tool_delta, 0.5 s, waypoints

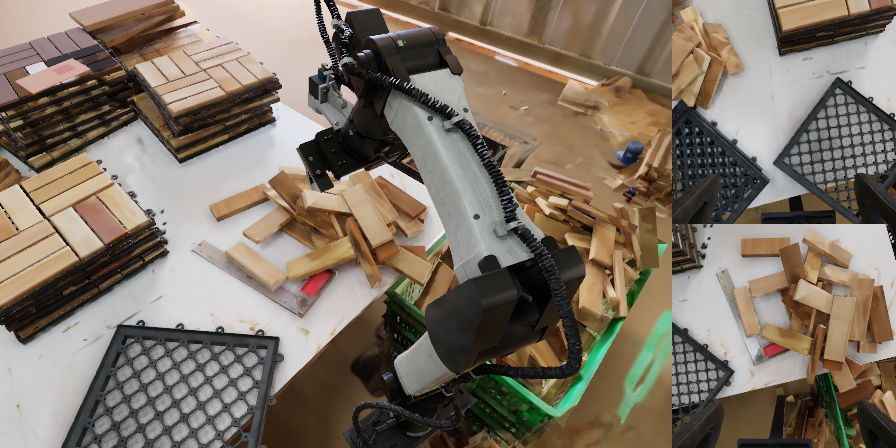R 9 419 481, -26 89 37, 84 1 55, 94. L -443 424 184, -22 89 39, 84 -2 54, 94. Camera 727, 0 74 67, 100 0 0

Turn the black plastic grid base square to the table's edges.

R470430530505489479478
